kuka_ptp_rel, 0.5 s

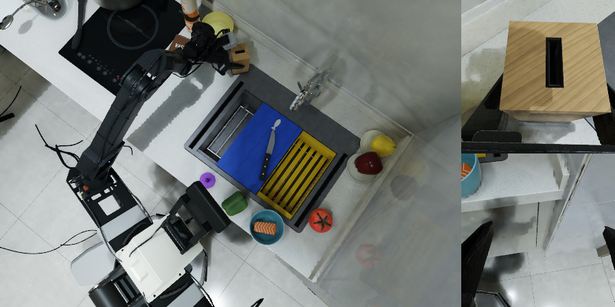R joints 1 -1 1 1 1 -1, 138 -326 353, 85 5 -53, 6 -100 1, 93. L joints 14 115 -82 -31 -36 15, 579 363 281, 78 -38 -50, -44 -90 0, 58. Camera 218 -44 1320, 12 15 -98, 78 -62 0

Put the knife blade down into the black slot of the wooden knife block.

L: PTP_REL {A1 4.06, A2 9.24, A3 -23.86, A4 25.27, A5 -18.82, A6 16.59}
L: GRIP(23.5)
